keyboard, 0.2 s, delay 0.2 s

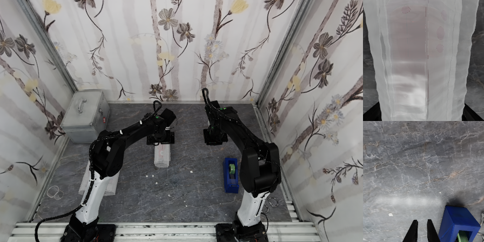R 155 760 484, -1 99 12, 100 0 6, 14. L -98 851 550, 1 97 23, 100 -2 5, 94. Camera 883, 1 77 63, 100 -1 0

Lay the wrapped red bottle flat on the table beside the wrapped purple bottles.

R> x1 L> r1
